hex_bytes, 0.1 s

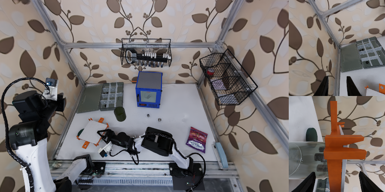R -294 779 304, -95 3 32, -1 -100 4, 72. L -424 452 377, -23 36 91, 92 38 8, 29. Camera 895, -1 78 63, 100 2 0

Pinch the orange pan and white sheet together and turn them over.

7ED8007F98008008003CA800800800800800800AF1
